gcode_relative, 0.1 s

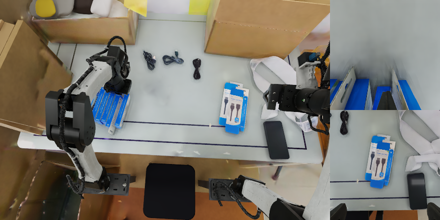R 277 -314 315, 46 -1 -89, -2 -100 0, 94. L 387 228 46, 5 -1 -100, -19 -98 0, 0. Camera 45 20 817, 33 1 -94, 5 -100 0

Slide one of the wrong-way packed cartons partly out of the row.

T2 G91 G1 X-7.7 Y1.3 Z-0.2
